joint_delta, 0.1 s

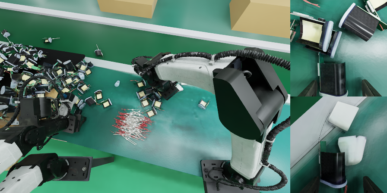R joints 43 127 89 -59 28 100, 337 -112 21, 25 -42 -87, -83 -56 3, 60. L joints 4 53 13 -24 8 13, 194 299 15, 45 -11 -89, -20 -98 2, 61. Camera 55 -5 557, 41 1 -91, 1 -100 -1

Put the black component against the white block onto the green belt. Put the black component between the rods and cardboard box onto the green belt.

R492505495529500486499 L496513498529481483499
